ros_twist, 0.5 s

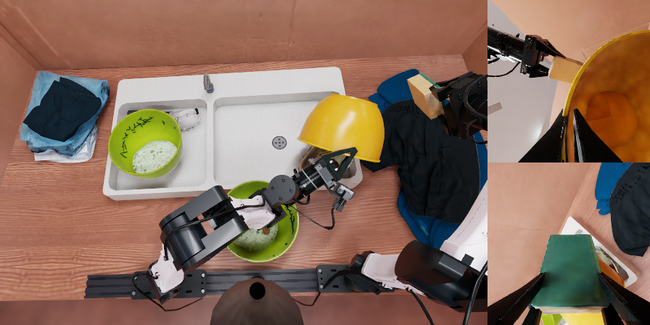R 338 -370 369, 72 16 -68, -55 -48 -69, 55. L 267 -212 274, 44 -84 32, 48 -8 -87, 6. Camera 3 19 887, 38 2 -93, -3 -100 -4

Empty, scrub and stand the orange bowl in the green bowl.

right_twist: {linear: {x: 0.000, y: 0.000, z: 0.000}, angular: {x: 0.00, y: 0.00, z: 0.00}}
right_gripper: {position: 0.014}
left_twist: {linear: {x: -0.002, y: 0.000, z: 0.002}, angular: {x: 0.00, y: 0.00, z: 0.00}}
left_gripper: {position: 0.000}
